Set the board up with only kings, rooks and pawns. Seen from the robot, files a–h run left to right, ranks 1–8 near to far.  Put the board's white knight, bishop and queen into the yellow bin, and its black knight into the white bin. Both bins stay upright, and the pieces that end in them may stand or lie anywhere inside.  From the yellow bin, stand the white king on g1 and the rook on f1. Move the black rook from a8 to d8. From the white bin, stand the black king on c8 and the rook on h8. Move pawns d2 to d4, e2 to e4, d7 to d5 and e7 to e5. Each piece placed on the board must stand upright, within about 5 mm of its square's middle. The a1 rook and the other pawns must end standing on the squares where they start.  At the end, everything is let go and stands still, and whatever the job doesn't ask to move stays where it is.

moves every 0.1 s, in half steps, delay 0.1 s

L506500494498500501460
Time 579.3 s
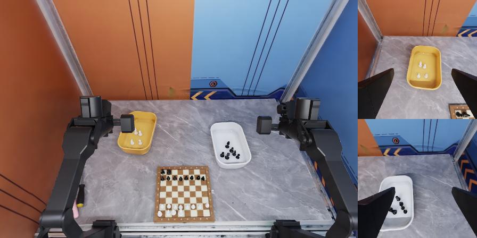C549 R591647374500563577600501499086 L439644374502562578600498499086

L510502490497502499460
L535510464493506500460
L554518441487508501471
L578550419479512500492
L588574408478514501500
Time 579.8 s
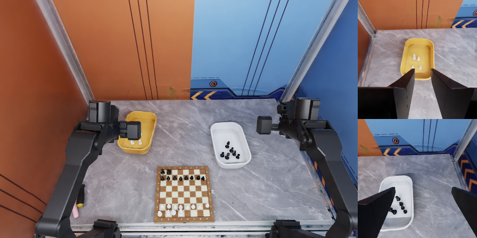C549 R591647374500563577600501499086 L448647365506568573600498494022

L592592403476514502500
L593592401476514502500
L595596400476516502500
L595594400477516504500
L593594401476516507500
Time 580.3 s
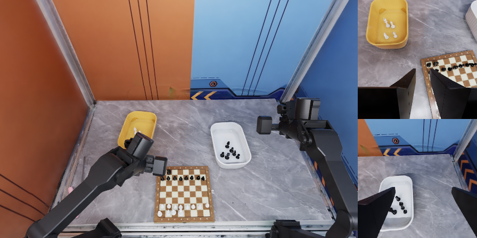C549 R591647374500563577600501499086 L472669341513581557598498481020

L593590401478514506500
L593592401478514506500
L595594400476516507500
L581584412479514507500
L569576424482510505500
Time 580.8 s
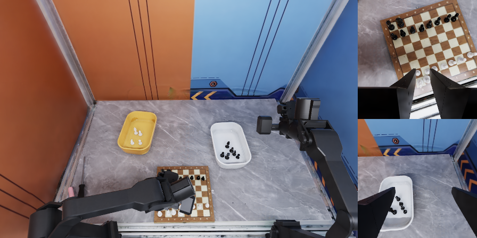C549 R591647374500563577600501499086 L495692316514592538595499468020

L542548453490506503500
L523526475497504502500
L509508492
L503502498
hold
